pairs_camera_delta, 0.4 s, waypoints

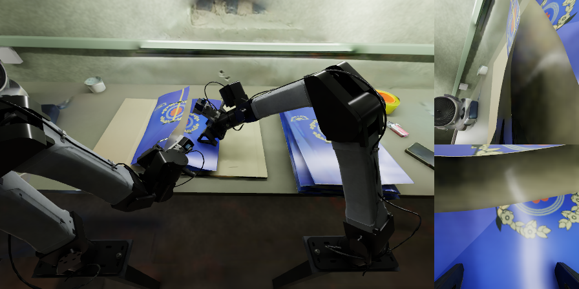R -48 -49 714, -72 27 64, 30 -72 63, 92. L -190 11 594, -30 -55 78, 47 62 63, 9. Camera 536, 1 -66 -75

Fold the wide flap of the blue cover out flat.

R: position x=+4 y=+10 z=+7 rotation rx=-0.5 ry=+1.1 rz=-1.1 | L: position x=-28 y=-14 z=-12 rotation rx=-0.9 ry=+9.1 rz=-14.4 grip=+28
